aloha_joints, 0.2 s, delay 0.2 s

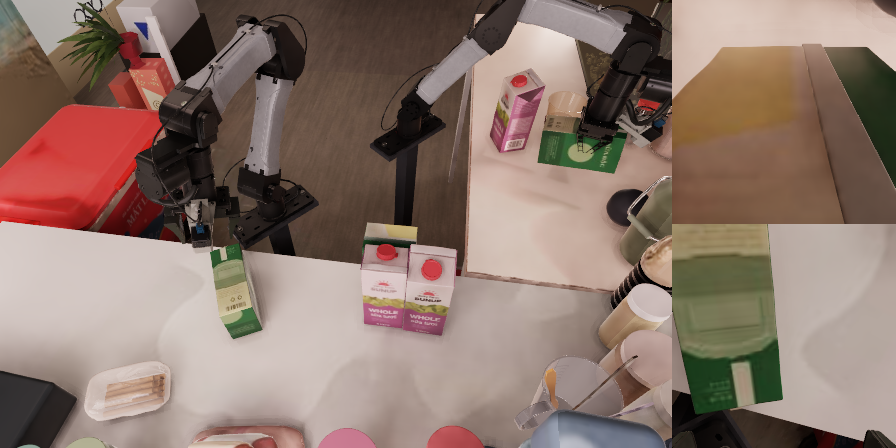R joints -66 56 50 -69 0 -42, 75 -390 148, 10 -24 -97, -41 -89 18, 86. L joints 24 126 115 -81 0 -2, 379 390 113, -4 -2 -100, 44 -90 0, 54. Camera 667 -466 781, -54 34 -77, 61 79 -8
[0.423, 2.196, 1.999, -1.418, 0.006, -0.027, 0.58, -1.151, 0.984, 0.871, -1.196, 0.008, -0.740, 0.93]

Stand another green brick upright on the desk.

[0.311, 1.897, 1.750, -1.134, -0.085, -0.013, 0.14, -1.250, 1.006, 0.806, -1.143, -0.221, -0.860, 0.93]
